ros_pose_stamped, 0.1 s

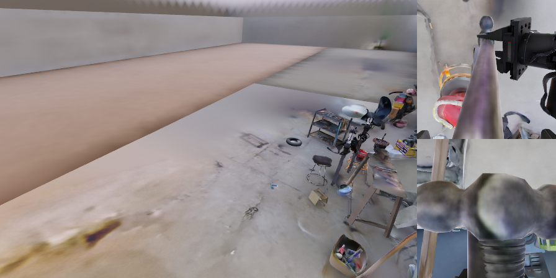R 35 105 589, 75 32 -59, -37 93 3, 34. L 39 112 808, -5 1 -100, -95 -30 5, 83. Camera 933 -3725 2513, -70 52 -49, 59 80 0
right_pose: {position: {x: 0.0353, y: 0.1050, z: 0.5889}, orientation: {x: -0.161, y: 0.876, z: 0.099, w: 0.444}}
right_gripper: {position: 0.0338}
left_pose: {position: {x: 0.0390, y: 0.1120, z: 0.8083}, orientation: {x: 0.807, y: -0.590, z: -0.024, w: 0.012}}
left_gripper: {position: 0.0832}

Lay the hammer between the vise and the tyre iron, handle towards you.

right_pose: {position: {x: 0.0420, y: 0.1189, z: 0.6185}, orientation: {x: -0.140, y: 0.852, z: 0.119, w: 0.491}}
right_gripper: {position: 0.0000}
left_pose: {position: {x: 0.0427, y: 0.1182, z: 0.8487}, orientation: {x: 0.805, y: -0.592, z: -0.038, w: -0.010}}
left_gripper: {position: 0.0835}
